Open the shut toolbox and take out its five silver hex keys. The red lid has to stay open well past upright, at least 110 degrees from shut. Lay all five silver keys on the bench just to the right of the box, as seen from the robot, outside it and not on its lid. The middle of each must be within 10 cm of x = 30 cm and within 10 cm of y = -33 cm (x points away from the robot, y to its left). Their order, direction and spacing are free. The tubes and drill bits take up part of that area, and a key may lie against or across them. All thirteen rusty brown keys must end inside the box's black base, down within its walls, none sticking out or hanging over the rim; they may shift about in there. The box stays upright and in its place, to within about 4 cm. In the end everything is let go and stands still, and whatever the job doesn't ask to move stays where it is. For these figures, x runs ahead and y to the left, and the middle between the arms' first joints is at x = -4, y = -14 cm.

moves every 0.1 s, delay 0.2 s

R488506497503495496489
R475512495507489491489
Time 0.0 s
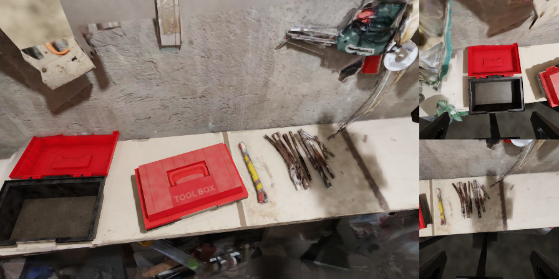C555 R581564304499589546600499504095 L405564303498590543600505495094

R465514493511485487494
R465507496515485486500
R469504501518486485500
R471506504518487485500
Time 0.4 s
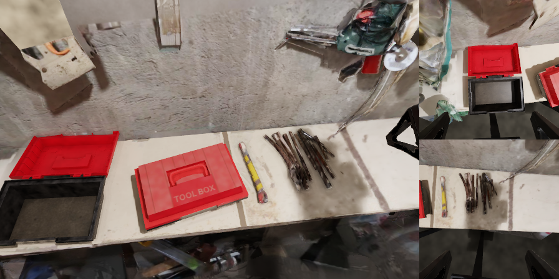C555 R569571299499588548597489522084 L405564303498590543600505495094

R471507504518488486500
R471505505518489486500
R470503505519489487500
R470503505519489487500
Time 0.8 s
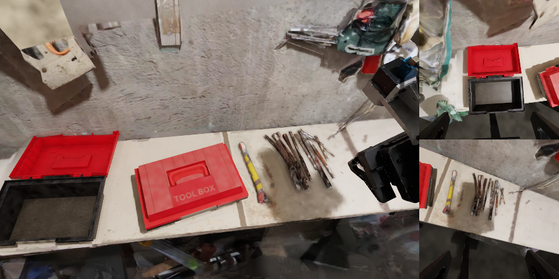C555 R558578295500581558587472540084 L405564303498590543600505495094

R470504504519490488500
R469503504519490488500
R468503504519489489500
R468502504519489489500
